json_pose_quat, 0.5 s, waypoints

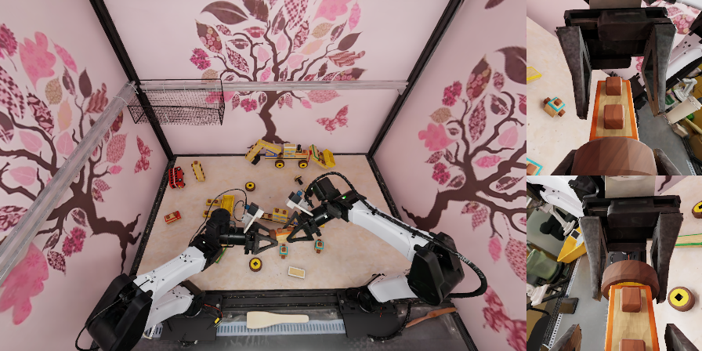R 167 -26 232, -36 88 -31, 76 9 -64, 59. L 158 26 215, -4 -99 -12, -78 -4 62, 51. Camera -123 63 887, 63 -1 -77, -2 -100 0
{"right": {"position": [0.167, -0.026, 0.232], "rotation": [0.572, -0.663, -0.466, -0.128], "gripper": 0.059}, "left": {"position": [0.158, 0.026, 0.215], "rotation": [0.603, 0.668, -0.339, 0.274], "gripper": 0.051}}

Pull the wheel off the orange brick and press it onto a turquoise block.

{"right": {"position": [0.172, -0.019, 0.227], "rotation": [0.561, -0.671, -0.464, -0.140]}, "left": {"gripper": 0.037}}
